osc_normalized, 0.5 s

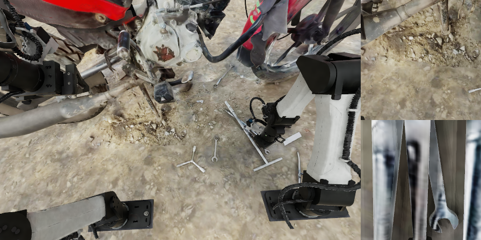R 263 -307 14, -3 2 -100, 47 -88 -3, 7. L 280 324 512, 48 1 -88, -2 -100 -2, 94. Camera -12 10 761, 53 9 -84, -5 -99 -13

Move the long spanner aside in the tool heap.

[-0.067, -0.008, 0.125, -0.032, 0.060, -0.011, 1.00, 0.000, 0.000, 0.000, 0.000, 0.000, 0.000, -1.00]
